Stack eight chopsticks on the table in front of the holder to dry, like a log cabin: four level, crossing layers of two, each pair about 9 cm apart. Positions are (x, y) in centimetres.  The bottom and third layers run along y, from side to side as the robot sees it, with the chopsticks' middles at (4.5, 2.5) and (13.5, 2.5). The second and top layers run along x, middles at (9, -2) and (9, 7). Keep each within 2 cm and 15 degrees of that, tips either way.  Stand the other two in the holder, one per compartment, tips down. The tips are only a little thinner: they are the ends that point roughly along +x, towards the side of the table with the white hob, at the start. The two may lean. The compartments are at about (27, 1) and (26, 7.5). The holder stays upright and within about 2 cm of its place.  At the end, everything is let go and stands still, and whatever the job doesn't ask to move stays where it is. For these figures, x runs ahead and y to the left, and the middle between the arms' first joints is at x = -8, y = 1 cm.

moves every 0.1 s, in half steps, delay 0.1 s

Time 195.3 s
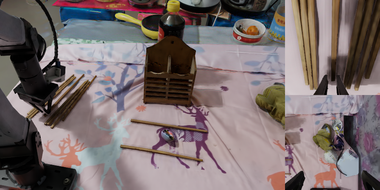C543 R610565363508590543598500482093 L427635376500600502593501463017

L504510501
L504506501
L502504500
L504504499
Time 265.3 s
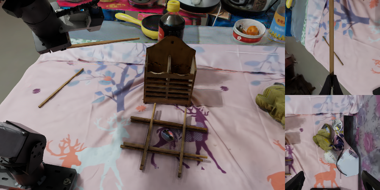C543 R610565363508590543598500482093 L455576380501583555522554419006

L559368524539548556494
L566372525543550557494
L575376519553548555495
L586374517562544552495
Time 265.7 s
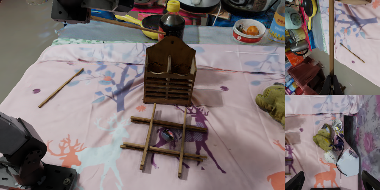C543 R610565363508590543598500482093 L470558382501572569481568429006

L597376508569538552494
L601370506572532550494
L588378512563524557494
L569388522555514567494
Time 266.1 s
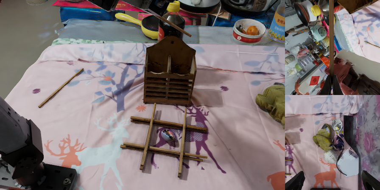C543 R610565363508590543598500482093 L489544380506551586446574460006

L541420537539506578495
L519452547523502589494
L506498556507500594494
L504530564495498594494
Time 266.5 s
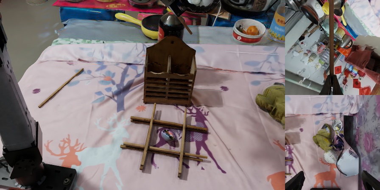C543 R610565363508590543598500482093 L499537386494540591419551472006

L505576562491496583494
L516606556490498567494
L519630535496498543494
L525638526502498522494
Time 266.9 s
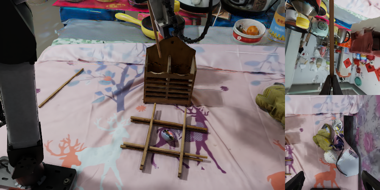C543 R610565363508590543598500482093 L500555394477543587406513469006

L528626517507498505495
L529604515511498492495
L529570515514498487495
L525548514514498485495
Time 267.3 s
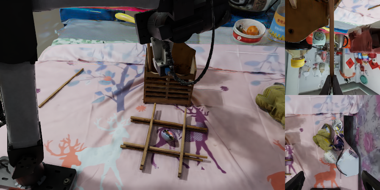C543 R610565363508590543598500482093 L502578395474543586405505469006

L521528512512498488495
L516520511511496492495
L512508508511496494495
L507502507509498496495
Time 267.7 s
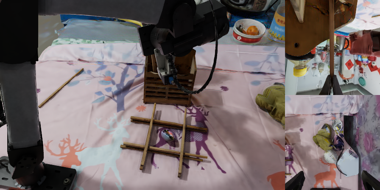C543 R610565363508590543598500482093 L504582396476543587406510469006

L503498506510498498495
L503494506508498501494
L501490506508498501494
L501490506508498501494
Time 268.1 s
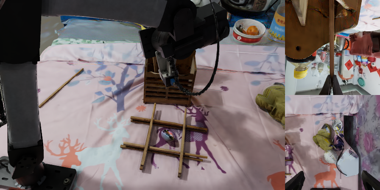C543 R610565363508590543598500482093 L504583396476543587406511469006

L501490506508498501494
L503494504
L502496502
hold
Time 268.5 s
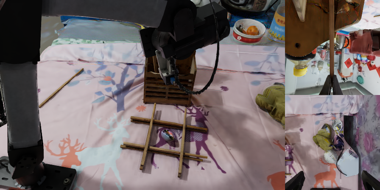C543 R610565363508590543598500482093 L504582397475540588406511468006

hold
hold
hold
L502498500500500498522
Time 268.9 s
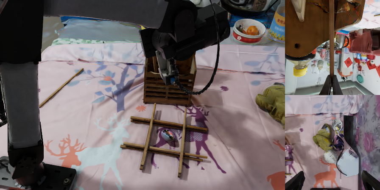C543 R610565363508590543598500482093 L504582397475539589406512468006

L502498500500500498522
L500498500498500500517
hold
hold
